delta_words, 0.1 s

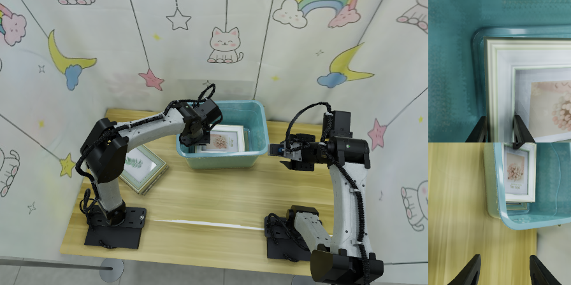R 216 712 333, -48 79 38, 6 -40 92, 52. L -57 858 448, 4 97 23, 100 -5 1, 27. Camera 955, 0 89 46, 100 -1 0

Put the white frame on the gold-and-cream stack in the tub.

R tipaway 0 close 1 L right 14 down 27 away 7 ccw 2 tipright 4 close 27
